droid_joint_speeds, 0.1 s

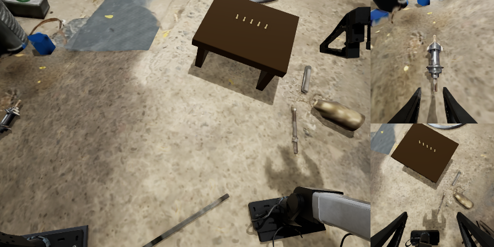R joints -12 76 98 -83 -5 -11, 277 -354 511, 50 -1 -87, -1 -100 1, 95. L joints 54 150 89 -12 43 67, 371 627 72, 67 -23 -70, -33 -94 -1, 42. Camera 58 -2 745, 38 -12 -92, -14 -99 7

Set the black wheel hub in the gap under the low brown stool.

[0.00, 0.00, 0.00, 0.00, 0.00, 0.00, 0.00, 0.00, 0.00, 0.01, 0.00, -0.01, 0.00, 0.55]
